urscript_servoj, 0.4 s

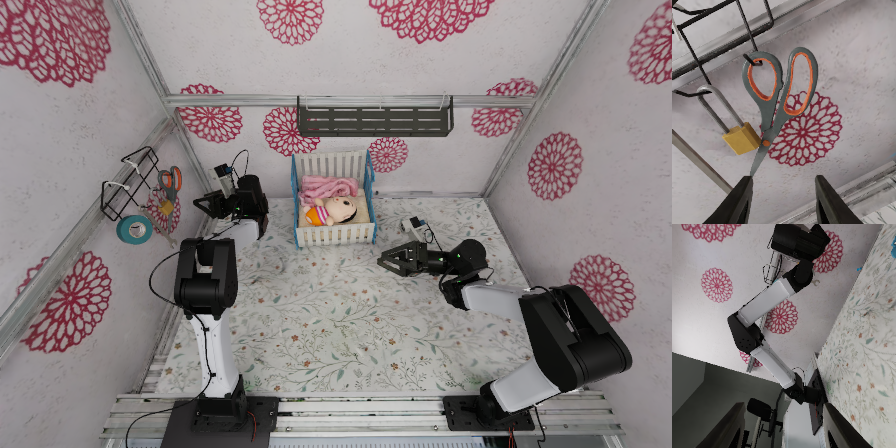R joints 14 96 38 71 -71 85, 297 -62 241, 6 100 8, 31 5 -95, 57. L joints -1 125 88 34 -81 23, 507 455 241, 19 98 0, 89 -17 -43, 48. Camera -57 52 804, 64 1 -77, 0 -100 -1
servoj([0.2510, 1.6692, 0.6662, 1.2338, -1.2445, 1.4922]) # right
rq_move(95) # right
servoj([-0.0249, 2.1829, 1.5301, 0.5914, -1.4111, 0.3969]) # left
rq_move(123) # left

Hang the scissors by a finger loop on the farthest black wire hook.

halt
